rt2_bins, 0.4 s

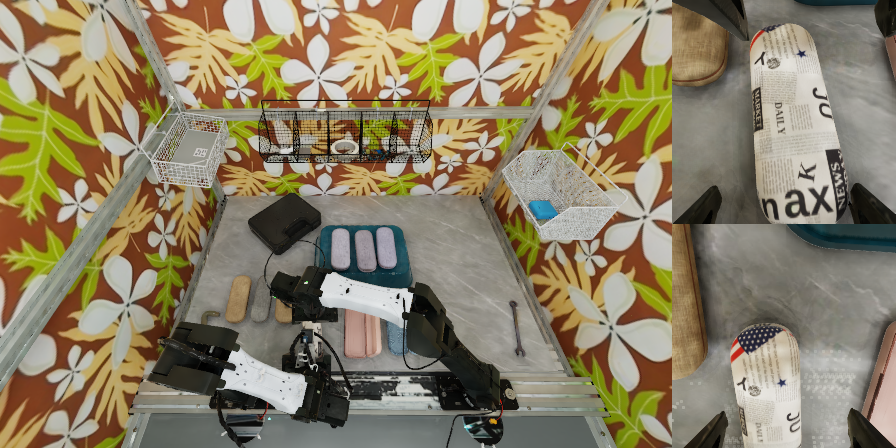R 187 129 75, 14 2 -99, 6 -100 -1, 77. L 93 148 35, 74 2 -67, 0 -100 -3, 80. Camera -117 63 864, 64 1 -77, 0 -100 -1

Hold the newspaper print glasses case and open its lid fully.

0 127 130 119 128 128 129 41 128 128 124 129 128 128 36
